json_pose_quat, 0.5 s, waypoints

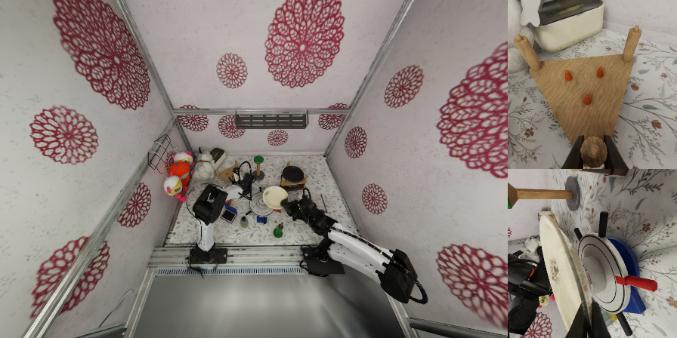R 229 -114 141, 65 55 -53, -40 -35 -85, 4. L 455 175 79, 77 39 -50, 45 -89 -1, 18. Camera -129 58 897, 64 0 -77, -1 -100 -1
{"right": {"position": [0.229, -0.114, 0.141], "rotation": [0.438, -0.794, 0.368, -0.205], "gripper": 0.004}, "left": {"position": [0.455, 0.175, 0.079], "rotation": [0.119, -0.843, -0.199, -0.484], "gripper": 0.018}}

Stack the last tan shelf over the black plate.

{"right": {"rotation": [0.439, -0.794, 0.367, -0.205], "gripper": 0.000}, "left": {"position": [0.363, 0.158, 0.269], "rotation": [0.037, -0.866, -0.049, -0.497], "gripper": 0.005}}
